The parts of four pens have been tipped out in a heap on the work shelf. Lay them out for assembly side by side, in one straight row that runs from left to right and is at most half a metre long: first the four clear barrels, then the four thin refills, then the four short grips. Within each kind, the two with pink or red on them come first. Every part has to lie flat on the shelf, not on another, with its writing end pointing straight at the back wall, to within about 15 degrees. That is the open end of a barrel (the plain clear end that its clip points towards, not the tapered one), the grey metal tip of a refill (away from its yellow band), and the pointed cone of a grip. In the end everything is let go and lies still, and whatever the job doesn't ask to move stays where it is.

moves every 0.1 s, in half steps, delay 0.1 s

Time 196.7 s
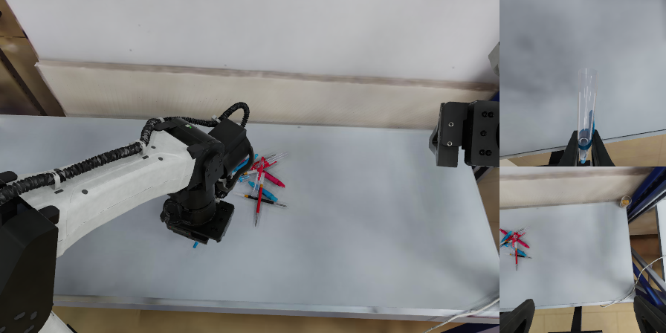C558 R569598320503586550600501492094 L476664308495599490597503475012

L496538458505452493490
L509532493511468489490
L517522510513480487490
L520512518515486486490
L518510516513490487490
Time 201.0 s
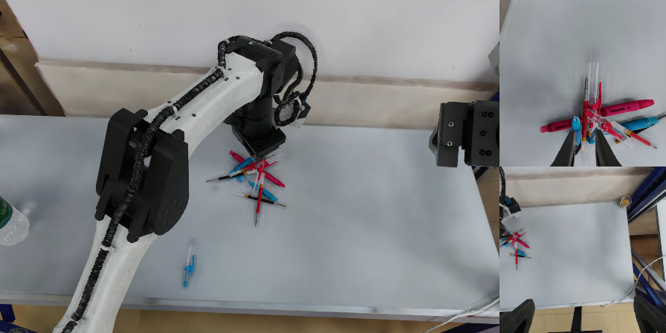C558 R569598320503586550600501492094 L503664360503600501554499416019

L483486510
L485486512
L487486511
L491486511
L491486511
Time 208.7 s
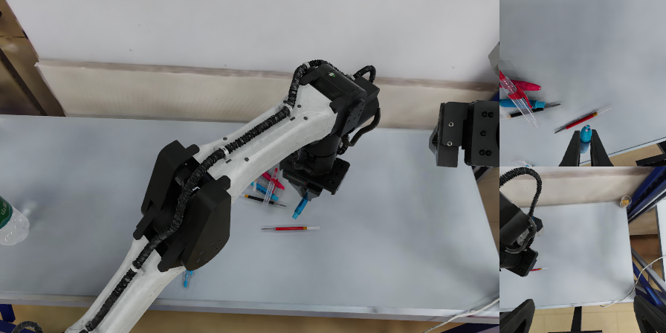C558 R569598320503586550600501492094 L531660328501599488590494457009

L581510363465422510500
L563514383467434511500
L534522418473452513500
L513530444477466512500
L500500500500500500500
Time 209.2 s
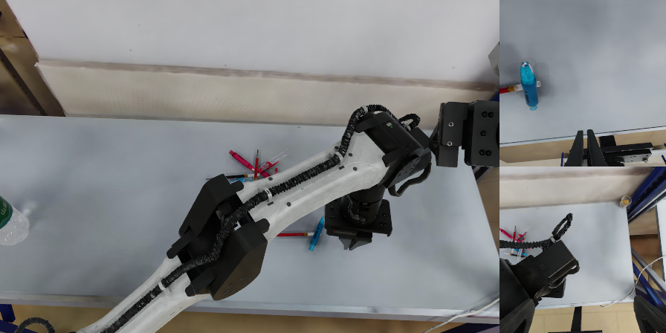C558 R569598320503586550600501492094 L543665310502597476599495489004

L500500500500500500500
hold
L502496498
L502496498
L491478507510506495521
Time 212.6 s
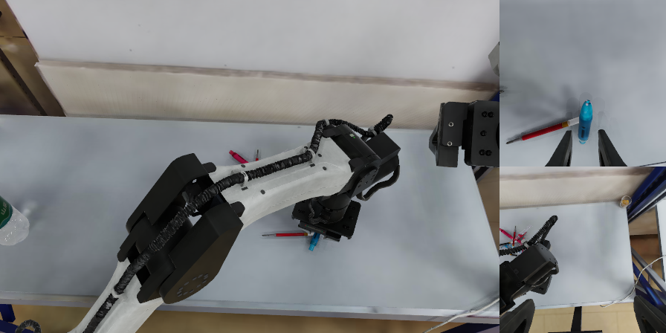C558 R569598320503586550600501492094 L531669320500600498593499463025

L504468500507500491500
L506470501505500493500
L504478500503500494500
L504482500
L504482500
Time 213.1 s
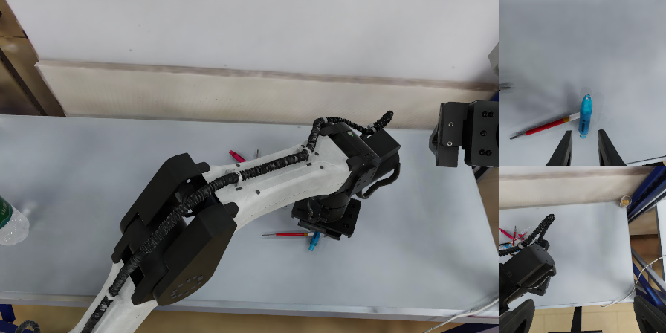C558 R569598320503586550600501492094 L531667320502600499593498463025

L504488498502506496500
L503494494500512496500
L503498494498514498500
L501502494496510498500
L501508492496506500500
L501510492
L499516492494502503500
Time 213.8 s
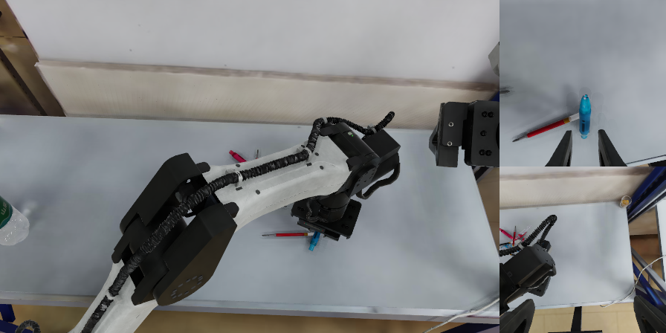C558 R569598320503587550600501492094 L531667320502600499591498458025

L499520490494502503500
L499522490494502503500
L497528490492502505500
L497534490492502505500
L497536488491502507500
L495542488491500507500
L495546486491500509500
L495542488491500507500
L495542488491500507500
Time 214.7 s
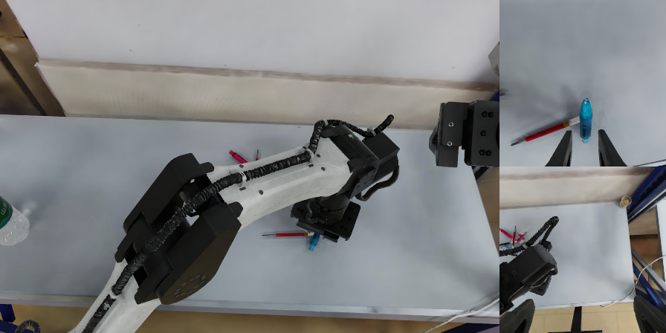C558 R569598320503587550600501492094 L531669320500600498591499458025

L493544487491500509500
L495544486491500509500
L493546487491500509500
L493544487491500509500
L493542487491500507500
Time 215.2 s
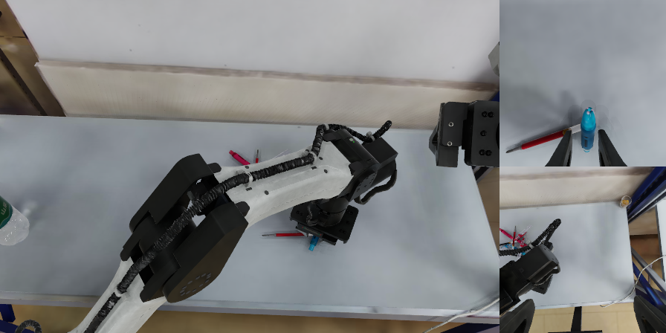C558 R569598320503587550600501492094 L531672319498600497591500458025

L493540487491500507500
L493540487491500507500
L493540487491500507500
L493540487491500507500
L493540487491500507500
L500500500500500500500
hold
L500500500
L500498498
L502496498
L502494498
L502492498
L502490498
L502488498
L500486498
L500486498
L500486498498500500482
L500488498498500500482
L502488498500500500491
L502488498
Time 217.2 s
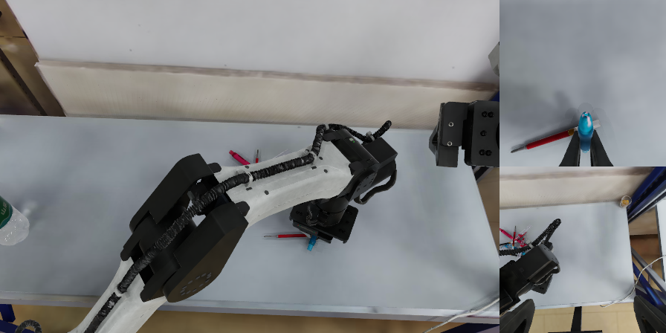C558 R569598320503587550600501492094 L530672319498600497591501458010

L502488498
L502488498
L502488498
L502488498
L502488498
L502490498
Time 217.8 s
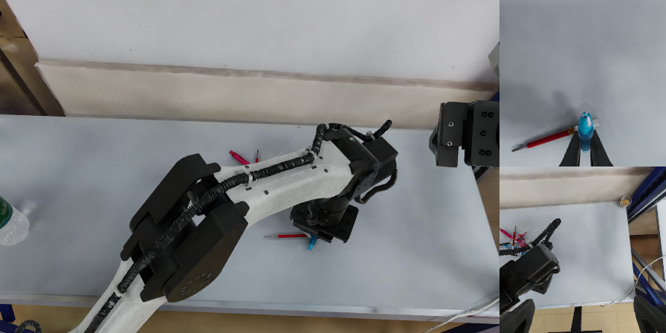C558 R569598320503587550600501492094 L531672319498600497591501458010

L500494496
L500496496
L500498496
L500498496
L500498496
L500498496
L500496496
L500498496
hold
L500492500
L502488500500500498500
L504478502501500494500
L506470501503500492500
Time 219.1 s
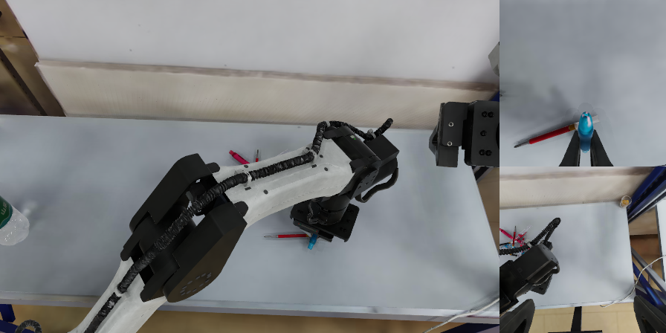C558 R569598320503587550600501492094 L530671319498600497591501458010

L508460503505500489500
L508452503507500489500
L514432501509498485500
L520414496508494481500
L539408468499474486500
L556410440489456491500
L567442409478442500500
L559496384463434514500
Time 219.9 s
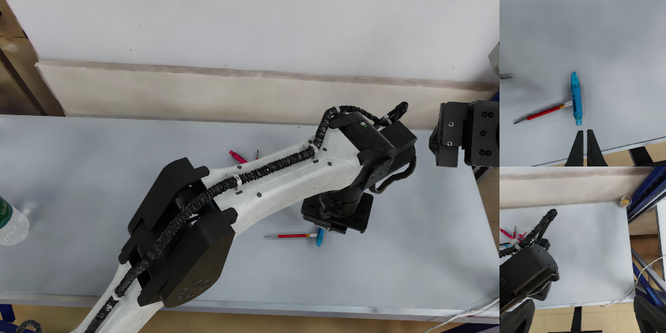C558 R569598320503587550600501492094 L540656316507600500595493470004

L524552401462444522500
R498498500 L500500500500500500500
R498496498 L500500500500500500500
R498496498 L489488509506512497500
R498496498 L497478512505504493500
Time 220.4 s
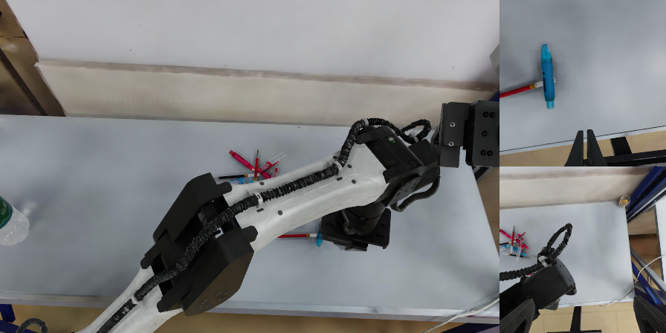C558 R569598320504587550600500492094 L541661310501600493596498474004

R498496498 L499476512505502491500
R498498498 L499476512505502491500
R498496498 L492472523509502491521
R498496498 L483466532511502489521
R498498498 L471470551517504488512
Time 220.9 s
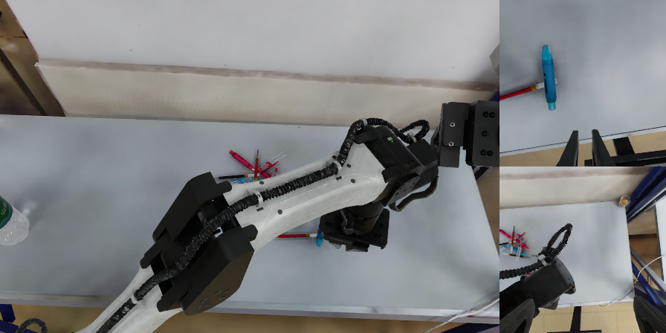C558 R569598320504587550600500492094 L539662311500600492596498472024

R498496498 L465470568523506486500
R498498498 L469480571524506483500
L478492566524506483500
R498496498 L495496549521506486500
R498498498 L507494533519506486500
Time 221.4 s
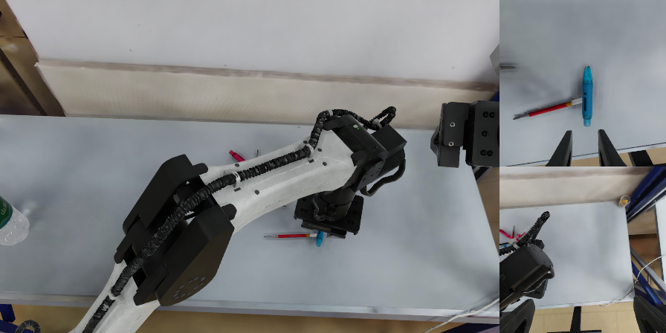C558 R569598320504587550600500492094 L531665319501600497596499471025

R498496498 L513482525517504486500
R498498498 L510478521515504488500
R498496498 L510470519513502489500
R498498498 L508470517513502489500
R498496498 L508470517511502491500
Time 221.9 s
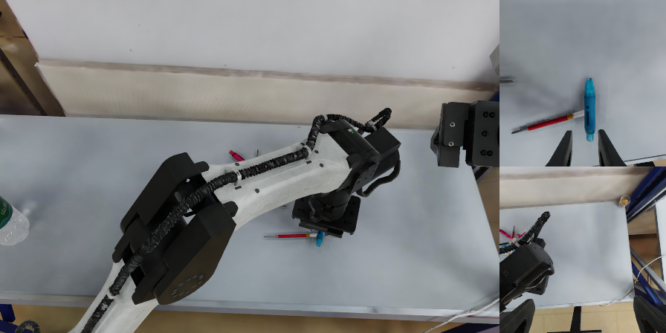C558 R569598320504587550600500492094 L532667320502600498595498470025

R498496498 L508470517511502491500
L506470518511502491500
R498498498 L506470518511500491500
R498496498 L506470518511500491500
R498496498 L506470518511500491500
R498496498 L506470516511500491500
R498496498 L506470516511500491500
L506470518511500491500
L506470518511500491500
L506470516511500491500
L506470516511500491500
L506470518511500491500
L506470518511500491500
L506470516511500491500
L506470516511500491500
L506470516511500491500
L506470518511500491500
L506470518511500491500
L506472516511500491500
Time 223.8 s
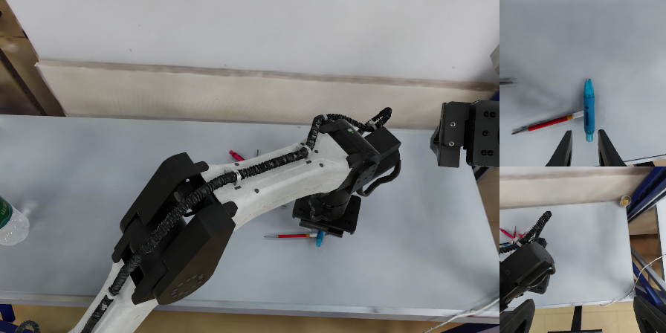C558 R569598320503587550600501492094 L532666320503600499595497470025

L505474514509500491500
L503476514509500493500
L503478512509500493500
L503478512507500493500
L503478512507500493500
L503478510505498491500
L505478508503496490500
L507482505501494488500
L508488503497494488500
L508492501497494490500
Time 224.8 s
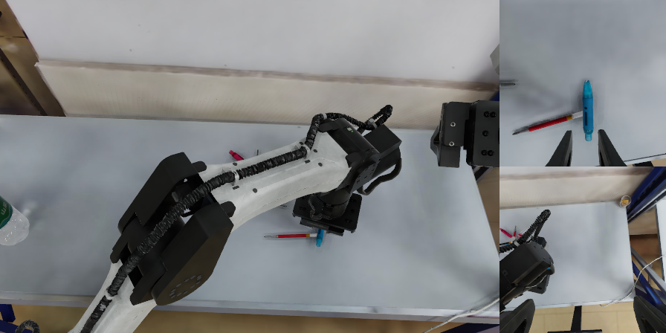C558 R569598320503587550600501492094 L532666321503600500595497470025

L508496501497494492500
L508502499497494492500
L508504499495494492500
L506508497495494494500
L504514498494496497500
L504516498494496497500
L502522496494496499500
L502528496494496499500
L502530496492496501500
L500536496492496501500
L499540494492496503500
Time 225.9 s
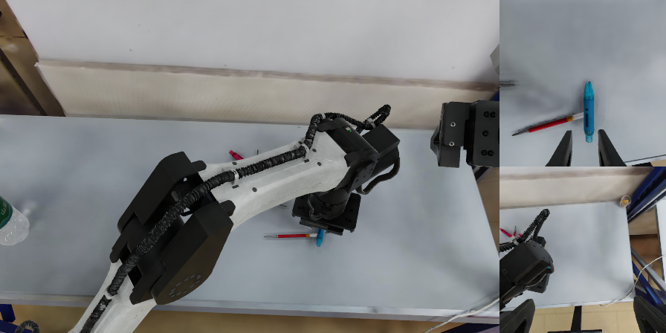C558 R569598320503587550600501492094 L532666321504600500595496470025

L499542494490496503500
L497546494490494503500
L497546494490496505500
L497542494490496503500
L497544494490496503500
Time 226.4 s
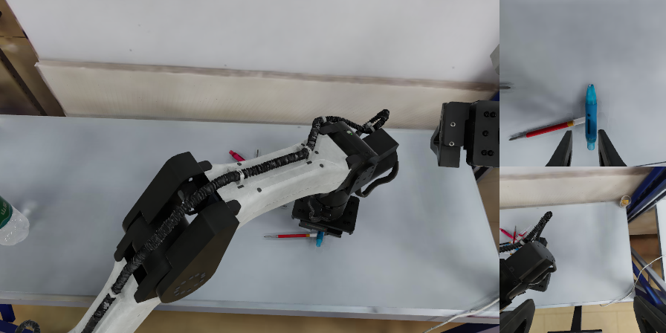C558 R569598320503587550600501492094 L531669321501600498596498471025

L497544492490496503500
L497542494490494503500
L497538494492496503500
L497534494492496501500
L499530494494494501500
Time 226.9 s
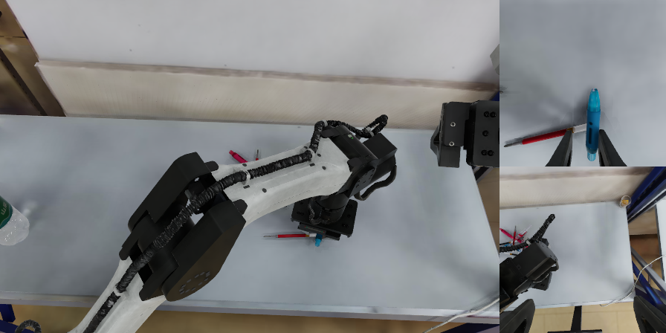C558 R569598320503587550600501492094 L531671320500600497596499471025

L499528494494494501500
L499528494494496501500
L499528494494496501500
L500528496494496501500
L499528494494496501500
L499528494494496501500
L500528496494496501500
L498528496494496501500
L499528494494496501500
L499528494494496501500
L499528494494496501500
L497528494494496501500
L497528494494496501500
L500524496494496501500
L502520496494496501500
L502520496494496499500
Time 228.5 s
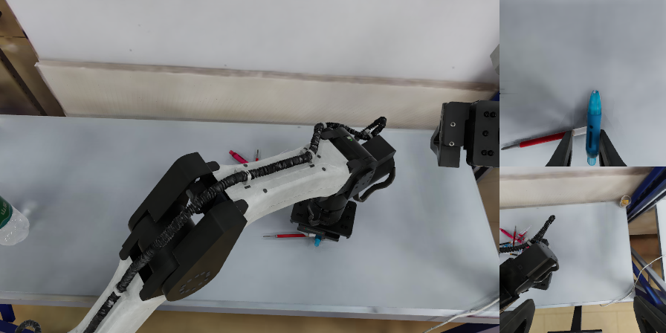C558 R569598320503587550600501492094 L531672320500600497596500471025

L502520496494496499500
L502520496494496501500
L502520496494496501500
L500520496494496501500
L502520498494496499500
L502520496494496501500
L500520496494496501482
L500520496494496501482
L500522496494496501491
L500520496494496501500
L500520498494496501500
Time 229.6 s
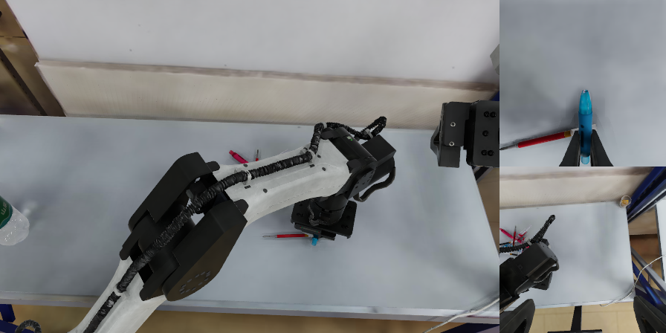C558 R569598320503587550600501492094 L531672320500600497596499471010

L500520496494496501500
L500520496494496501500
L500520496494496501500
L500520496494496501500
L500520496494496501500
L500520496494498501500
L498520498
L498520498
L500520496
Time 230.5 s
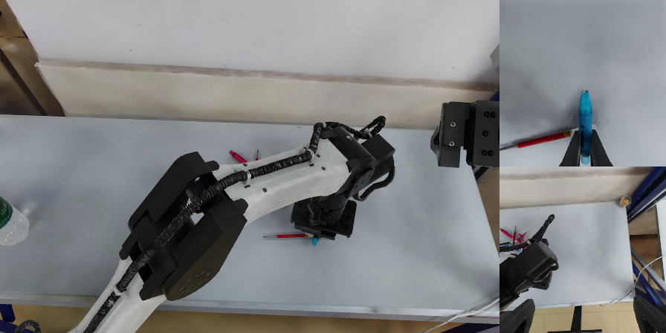C558 R569598320503587550600501492094 L531672320501600496596498472010

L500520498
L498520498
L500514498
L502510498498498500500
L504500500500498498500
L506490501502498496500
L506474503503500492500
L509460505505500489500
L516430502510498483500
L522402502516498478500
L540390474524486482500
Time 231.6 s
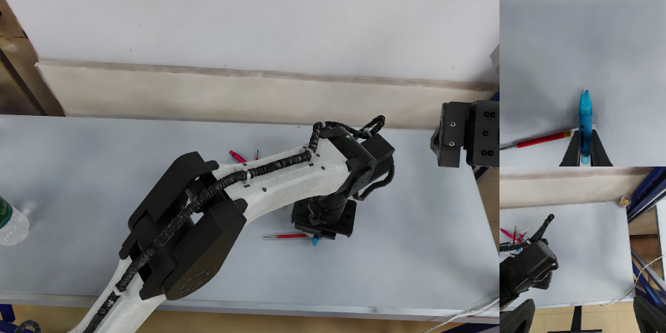C558 R569598320503587550600501492094 L531671320502600496596497474010

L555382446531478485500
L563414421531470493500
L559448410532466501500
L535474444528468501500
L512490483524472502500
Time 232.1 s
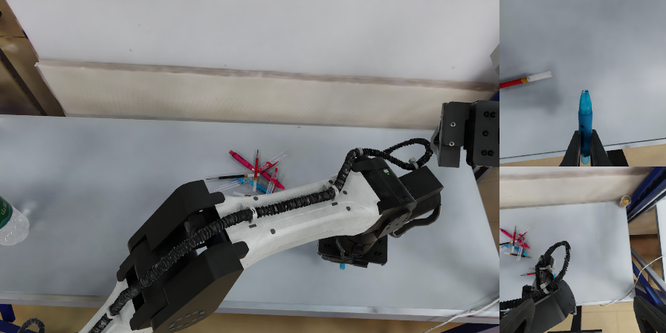C558 R569598320503587550600501492094 L543665302503600507599498484010

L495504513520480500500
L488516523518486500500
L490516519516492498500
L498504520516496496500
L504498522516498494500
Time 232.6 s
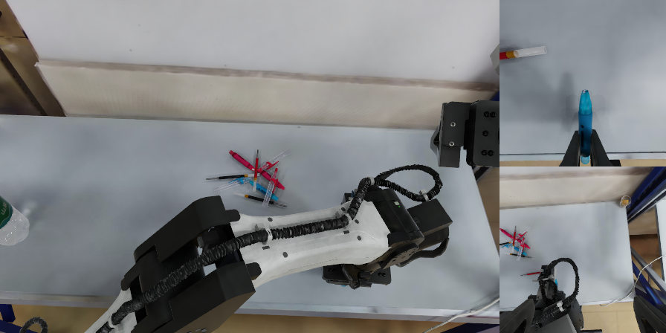C558 R569598320503587550600501492094 L541670301500600509600501493010

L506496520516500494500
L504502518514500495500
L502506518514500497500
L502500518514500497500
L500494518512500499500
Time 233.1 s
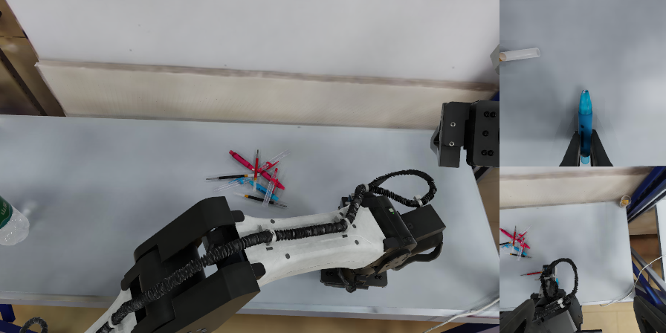C558 R569598320503587550600501492094 L541673301501599510600499493010

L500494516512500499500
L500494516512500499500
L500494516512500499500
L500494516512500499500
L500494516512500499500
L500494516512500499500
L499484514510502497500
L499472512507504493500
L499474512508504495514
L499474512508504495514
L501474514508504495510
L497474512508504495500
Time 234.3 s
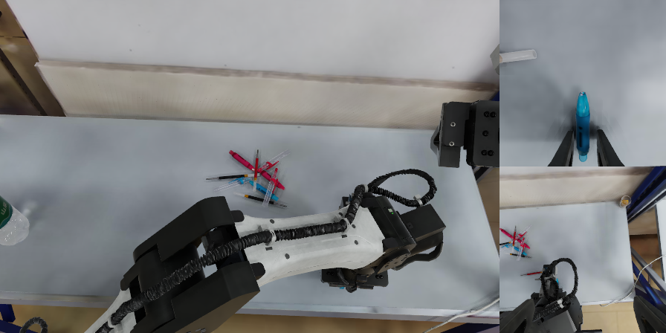C558 R569598320503587550600501492094 L542673302503599511600498493023

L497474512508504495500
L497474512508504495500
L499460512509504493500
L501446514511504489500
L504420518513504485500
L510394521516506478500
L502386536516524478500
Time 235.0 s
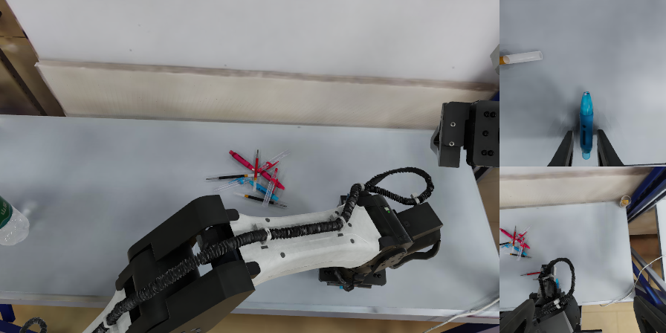C558 R569598320503587550600501492094 L541670303505599512600495493023

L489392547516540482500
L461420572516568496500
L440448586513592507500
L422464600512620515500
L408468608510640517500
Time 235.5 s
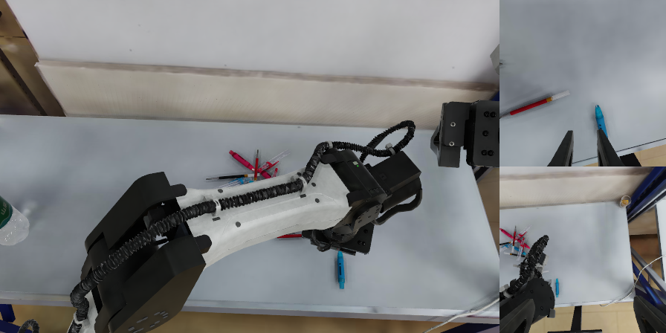C558 R569598320503587550600501492094 L533661319511598514591495459023

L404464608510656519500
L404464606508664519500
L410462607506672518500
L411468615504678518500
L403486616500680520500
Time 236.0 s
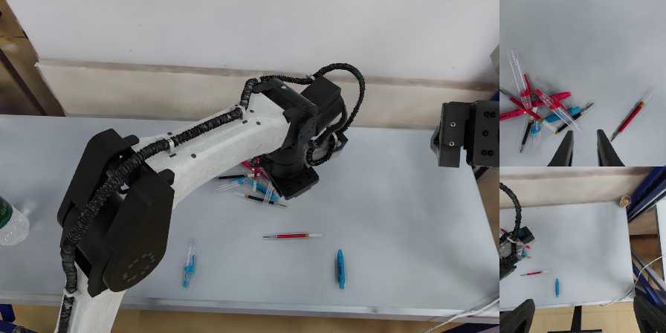C558 R569598320503587550600501492094 L514657344510599511535507407023

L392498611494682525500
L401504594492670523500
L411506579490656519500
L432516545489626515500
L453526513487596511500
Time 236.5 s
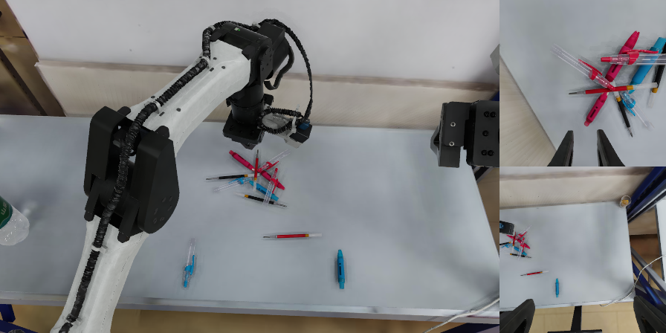C558 R569598320503587550600501492094 L499659367505600507462508408023

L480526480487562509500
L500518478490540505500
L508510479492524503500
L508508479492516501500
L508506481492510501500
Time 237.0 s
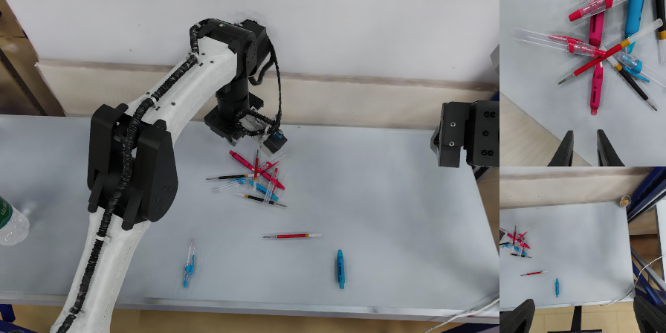C558 R569598320503587550600501492094 L494662369502600503436503423023

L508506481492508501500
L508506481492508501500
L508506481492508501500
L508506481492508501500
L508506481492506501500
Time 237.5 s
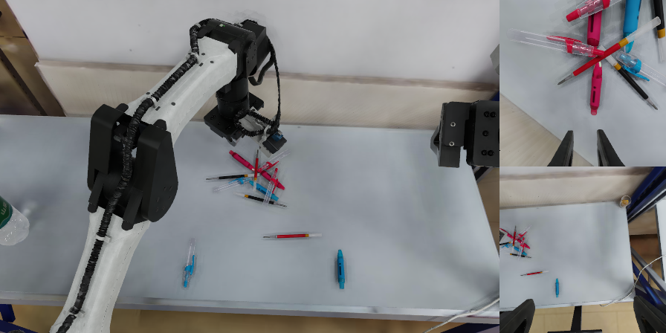C558 R569598320503587550600501492094 L494662369502600503435503424023

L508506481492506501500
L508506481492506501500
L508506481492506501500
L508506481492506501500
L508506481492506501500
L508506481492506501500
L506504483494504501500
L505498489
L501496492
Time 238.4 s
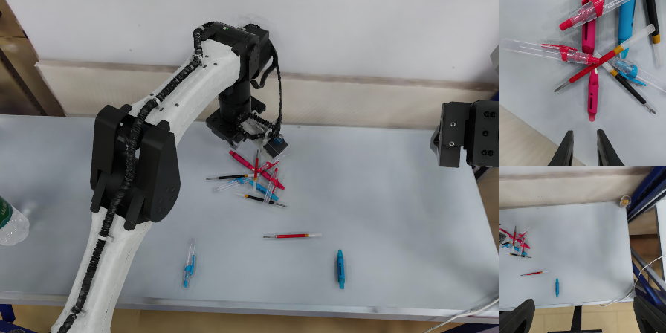C558 R569598320503587550600501492094 L494663367502600500434501425023

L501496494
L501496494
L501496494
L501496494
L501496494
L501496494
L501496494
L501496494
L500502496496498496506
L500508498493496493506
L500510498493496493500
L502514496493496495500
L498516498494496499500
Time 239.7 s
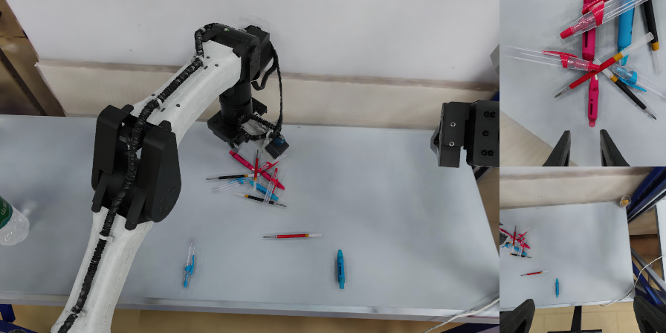C558 R569598320503587550600501492094 L496665366504600498434501425028

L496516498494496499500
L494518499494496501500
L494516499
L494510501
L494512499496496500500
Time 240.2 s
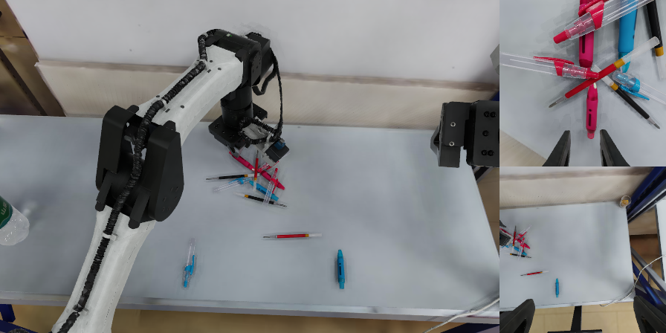C558 R569598320503587550600501492094 L495668365503600495434498425028

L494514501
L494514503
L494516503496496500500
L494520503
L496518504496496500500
